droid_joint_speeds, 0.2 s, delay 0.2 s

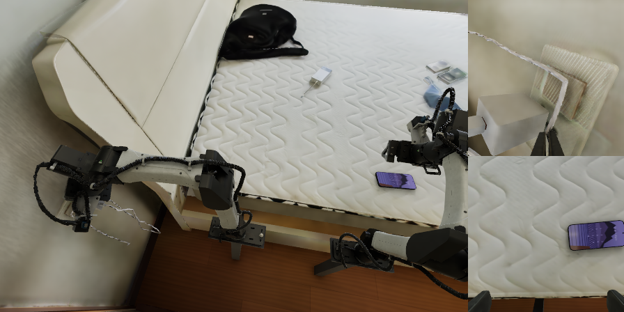R joints -13 70 78 -71 -6 -11, 273 -269 245, 48 0 -88, -1 -100 0, 93. L joints 95 96 97 -50 -7 -103, -54 672 260, -17 64 -75, -28 70 66, 3. Camera -226 197 873, 54 10 -84, 18 -98 0

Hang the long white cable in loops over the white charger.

[0.00, 0.00, 0.00, 0.00, 0.00, 0.00, 0.00, 0.00, 0.00, 0.00, 0.00, 0.00, 0.00, 0.84]
